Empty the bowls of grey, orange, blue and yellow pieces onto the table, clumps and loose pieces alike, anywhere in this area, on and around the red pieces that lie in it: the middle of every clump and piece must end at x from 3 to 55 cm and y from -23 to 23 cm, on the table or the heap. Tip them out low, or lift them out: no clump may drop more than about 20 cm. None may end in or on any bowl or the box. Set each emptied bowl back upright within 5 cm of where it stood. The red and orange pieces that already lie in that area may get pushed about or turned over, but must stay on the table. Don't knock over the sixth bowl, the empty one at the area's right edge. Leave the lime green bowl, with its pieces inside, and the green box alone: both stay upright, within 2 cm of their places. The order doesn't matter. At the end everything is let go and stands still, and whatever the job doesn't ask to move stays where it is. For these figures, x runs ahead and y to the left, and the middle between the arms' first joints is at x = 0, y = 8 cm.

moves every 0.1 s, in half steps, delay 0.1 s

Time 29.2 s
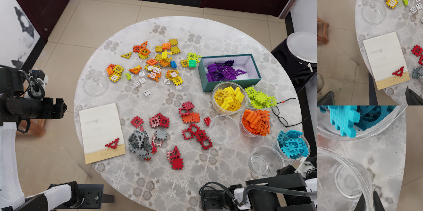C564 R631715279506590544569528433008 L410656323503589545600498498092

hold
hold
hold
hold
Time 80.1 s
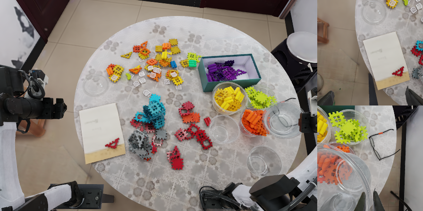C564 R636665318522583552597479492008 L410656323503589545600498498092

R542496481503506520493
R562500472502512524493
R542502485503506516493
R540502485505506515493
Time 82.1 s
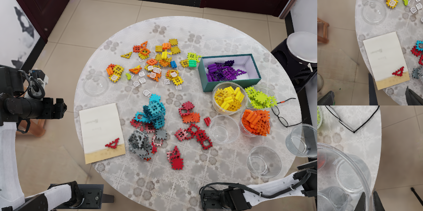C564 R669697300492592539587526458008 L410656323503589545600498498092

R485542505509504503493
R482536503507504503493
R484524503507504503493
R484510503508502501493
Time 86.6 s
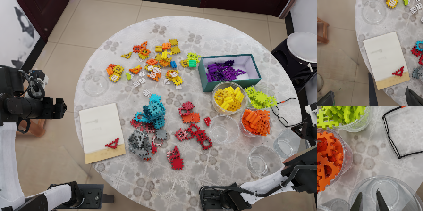C564 R649699321480586546598522500016 L410656323503589545600498498092

R470508564511462492500
R467518562509462494500
R479518546506472497500
R488522538506476497500
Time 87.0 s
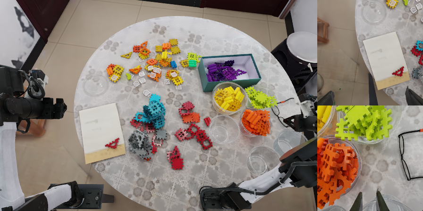C564 R641698331474585546596518521016 L410656323503589545600498498092

R491524534506480497500
R489526534504478497500
R489526534504480497500
R495524531506482497500
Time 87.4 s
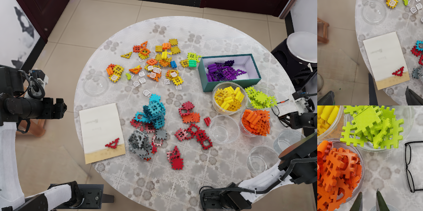C564 R639699335471584545594517529016 L410656323503589545600498498092

R496522527506484497500
R498522527506484497500
R496522527504484497500
R497522529504486497500
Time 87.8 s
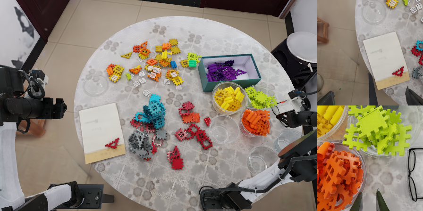C564 R637701337468584545592516535016 L410656323503589545600498498092

R500518524504488497500
R503516520504492497500
R507514517504494497500
R505516515502494498500
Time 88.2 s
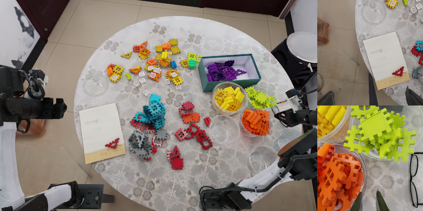C564 R636702338468584544591516538016 L410656323503589545600498498092

R504516514502494498500
R504516514502494498500
R504512512
R503508508
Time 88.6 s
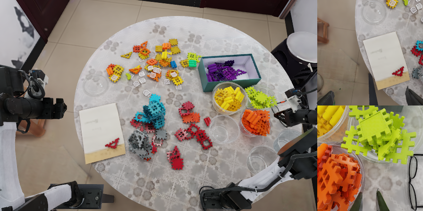C564 R636703339467584544591515539016 L410656323503589545600498498092

R503502506
hold
hold
hold
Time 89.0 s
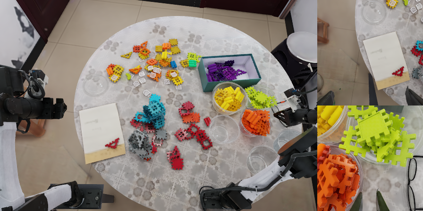C564 R637703340467583544590514540016 L410656323503589545600498498092

hold
R494504501500498502500
R488506502
R484508503498496502500
R480512499496496503500
R477516496497496505500
R481516493497496505500
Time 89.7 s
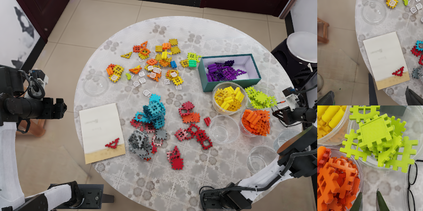C564 R635704342467583544590513542016 L410656323503589545600498498092

R484516488495498505500
R486514488495500505500
R486514488495500505500
R486514488495500505500
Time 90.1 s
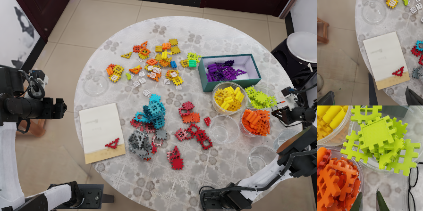C564 R635704342467583544589513543016 L410656323503589545600498498092

R488514486495500505500
R490508489
R495502493
R497500496
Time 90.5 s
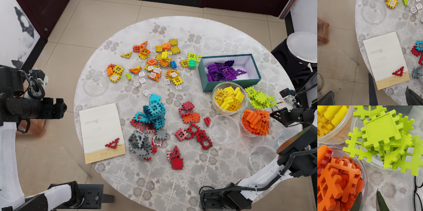C564 R633706341465583543589515543016 L410656323503589545600498498092

R500496498
R500496498
R500496498
R500496498
R500494500
R502494500
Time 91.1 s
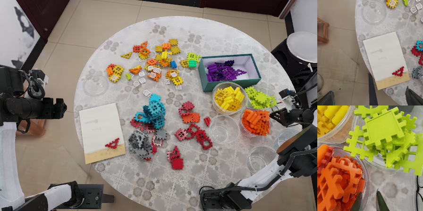C564 R633706341464583542589516543016 L410656323503589545600498498092

R502494500
R502494500
R502494500
R502494500
R502494500
R502494500
R502496500
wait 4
R498504502
R495510505498498502500
R493514505
R493514507
R491520508497498505500
R489524508495496505500
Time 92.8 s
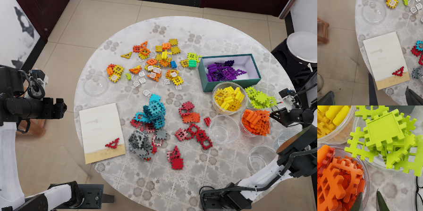C564 R633706341464583542589516544016 L410656323503589545600498498092

R487528508495496507500
R489530510495496507500
R491536509493496507500
R492540511493498507500
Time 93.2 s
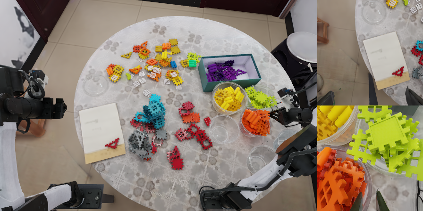C564 R631706342464583542588516545016 L410656323503589545600498498092

R492544513493496507500
R494540513493498507500
R494540513493498507500
R494538513493498507500
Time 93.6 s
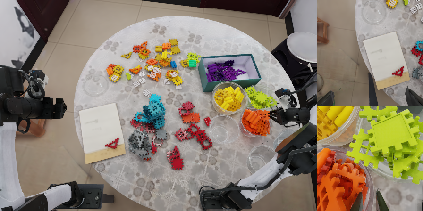C564 R630709342462583540587518546016 L410656323503589545600498498092

R494538515493498507500
R494540515493496507500
R492540515493496507500
R494536513495498505500
